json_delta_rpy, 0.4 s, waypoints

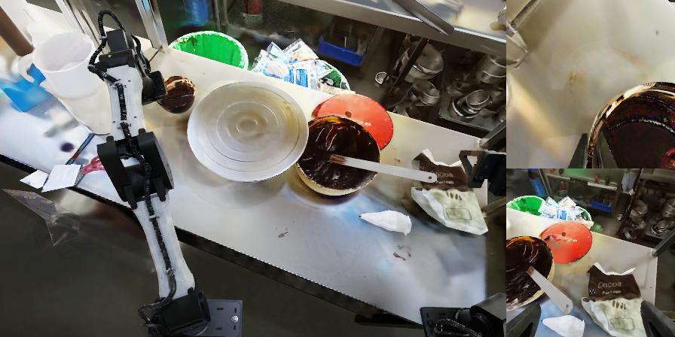R 278 -251 296, 82 1 -57, 1 -100 0, 94. L 574 476 100, 48 -2 -88, 27 -95 17, 9. Camera 3 190 745, 46 0 -89, 2 -100 1

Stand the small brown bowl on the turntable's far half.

{"right": {"position": {"x": 0.0, "y": 0.0, "z": 0.1}}, "left": {"position": {"x": 3.8, "y": -43.8, "z": 79.1}, "rotation": {"roll": -6.9, "pitch": -8.2, "yaw": 13.3}, "grip": 0.05}}
